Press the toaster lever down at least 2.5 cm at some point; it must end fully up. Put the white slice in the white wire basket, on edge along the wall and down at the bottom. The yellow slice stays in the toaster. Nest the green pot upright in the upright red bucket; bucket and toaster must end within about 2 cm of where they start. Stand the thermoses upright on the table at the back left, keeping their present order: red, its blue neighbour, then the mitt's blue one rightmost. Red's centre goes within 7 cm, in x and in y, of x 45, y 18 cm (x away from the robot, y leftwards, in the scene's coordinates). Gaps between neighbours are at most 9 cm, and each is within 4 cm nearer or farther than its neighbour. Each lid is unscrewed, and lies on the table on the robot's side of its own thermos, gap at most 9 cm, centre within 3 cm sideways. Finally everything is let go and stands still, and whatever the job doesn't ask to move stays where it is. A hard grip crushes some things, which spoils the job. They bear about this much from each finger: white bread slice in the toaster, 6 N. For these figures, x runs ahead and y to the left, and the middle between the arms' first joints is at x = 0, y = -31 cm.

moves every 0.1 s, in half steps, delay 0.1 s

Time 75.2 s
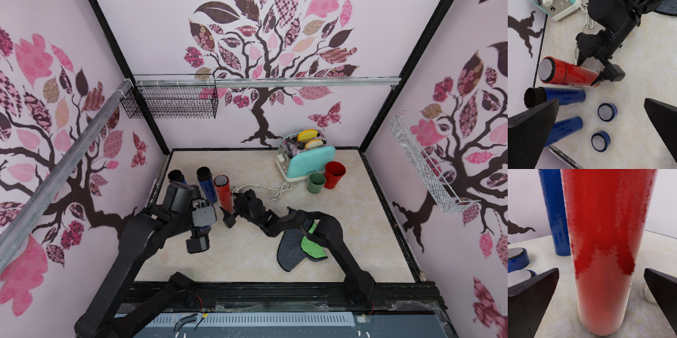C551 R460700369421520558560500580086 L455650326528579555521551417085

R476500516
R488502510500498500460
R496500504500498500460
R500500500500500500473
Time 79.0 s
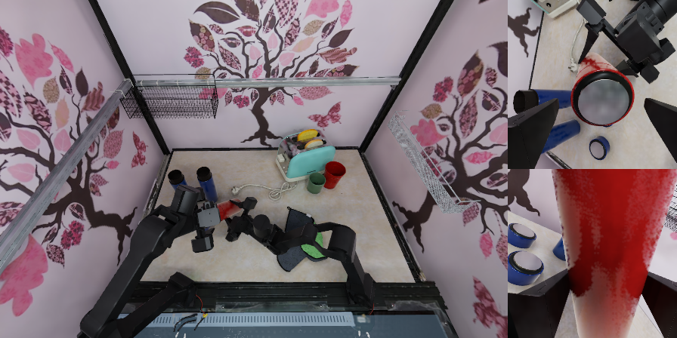C551 R463684351423506563546436562059 L456658329527579556521551417085

L506518514
L509524517
L506514511
L502504504500500500460
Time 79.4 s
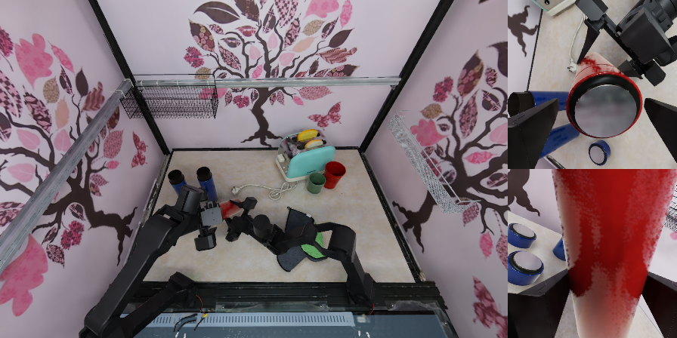C551 R463684351423506563546436562059 L457661331527579556521551417085

L500498500500500500460
L500500500500500500473
L501500501500500500486
L500500500500500500486
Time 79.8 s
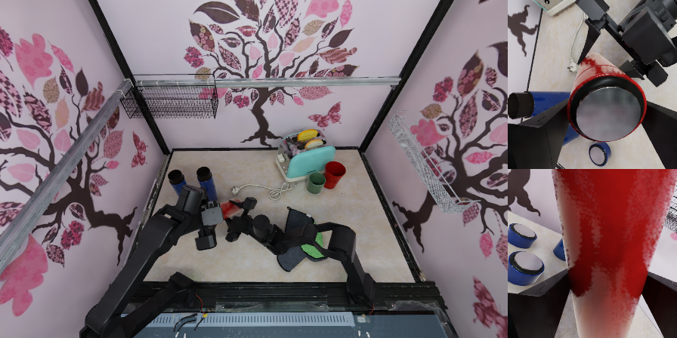C551 R463684351422506563545436562059 L457661332527579556522551417058

L500500500500500500486
L500500500487466473490
L500500500475432448490
L500500500469412434490
L500500500469412434490
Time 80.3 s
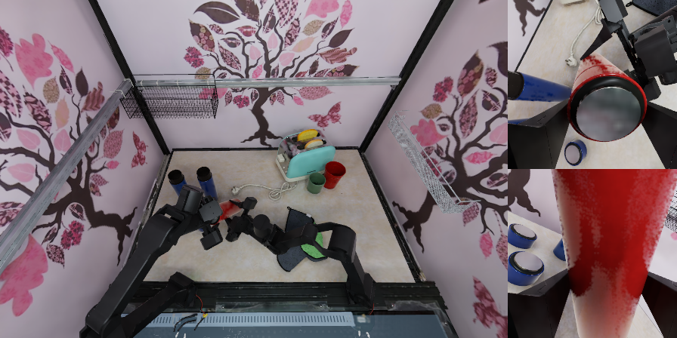C551 R463684351422505563546436562059 L457661332527579555563529428058

L500500500469414434490
L499498501467414436490
L499498501467412436490
L499498501470412436490
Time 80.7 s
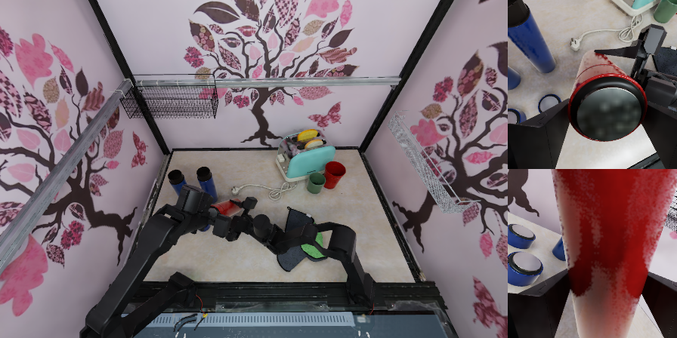C551 R463684352423505563546437562059 L458661331529579555594487469058

L496500502472420443490
L496500502473428447490
L494500503482450466490
L494502503490470482490
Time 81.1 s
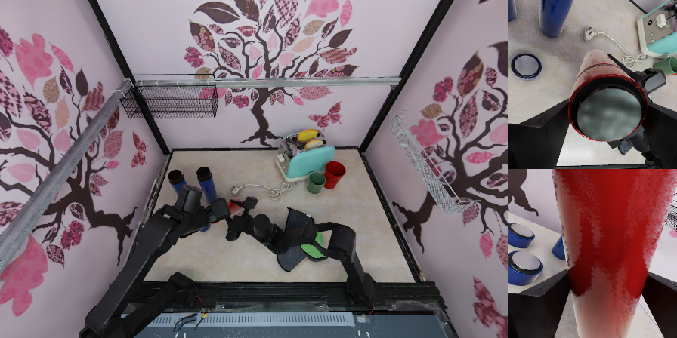C551 R464685352423506564547437562059 L459661332530578555584451524058

R497496497 L491492497497488494490
R497496497 L487484488
L487478485
L487476485
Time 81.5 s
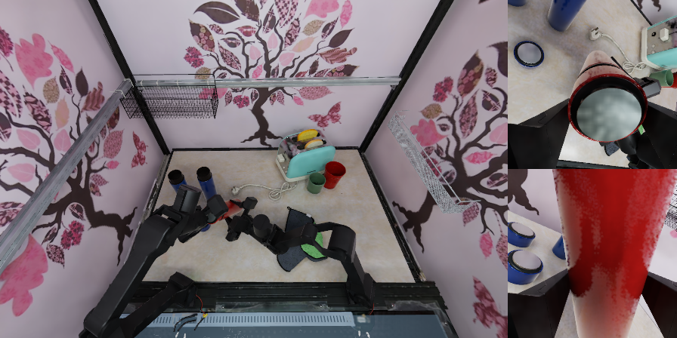C551 R463684351423505563546436562059 L457659330529579554579448534057

L488474483
R503506503 L488472483
L493486490
R499500499494500503490 L487488502502496504490
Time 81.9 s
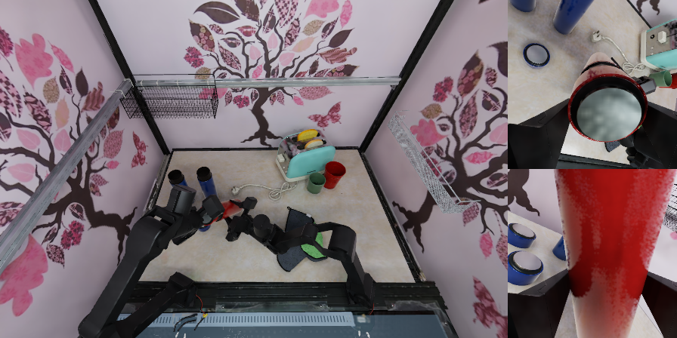C551 R463684351423506563546436562059 L455654327528579555579448534057

R500498500490500504490 L480486509503494506490
R500498500487500507490 L478480512503494506490
R500498500487500507490 L478482512503494506490
R500496500489500506490 L479486510502494504490
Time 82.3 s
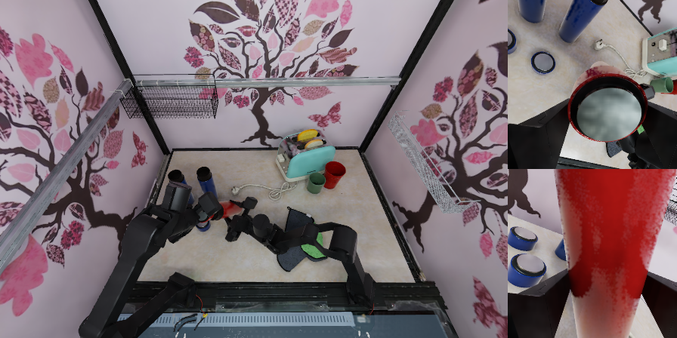C551 R463685351423507563548441565059 L452652329523579557579451536057

R500498500490500504490 L482486508502496504490
R499498501493500504490 L486490506
R500498500494500503490 L490492504500498503490
R500496500494500503490 L489492506500496503490
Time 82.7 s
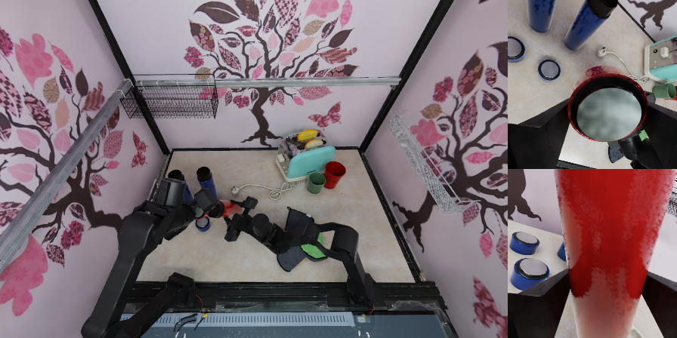C551 R463684351423509563550447569059 L448649330520579558579452537057

R499498499493500504490 L489488506502496504490
R500498500493500504490 L487490507
R499498499494500503490 L489492506
R499496499494500503490 L490494504501498501490
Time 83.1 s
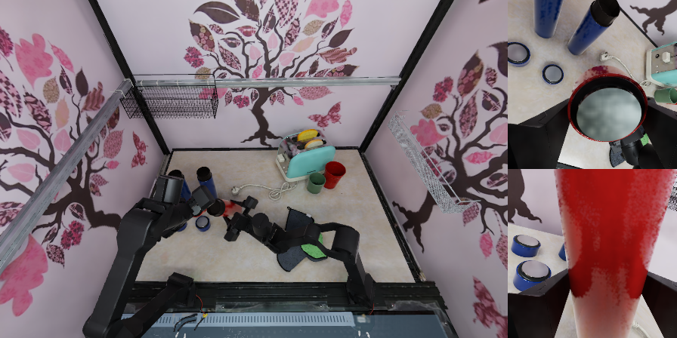C551 R463684351423510563551451571059 L446648332517579559579454539057

L492492503501498501490
R499496501496500504490 L492494503500498503490
L493494504
R500498500494500503490 L494494503501498501490
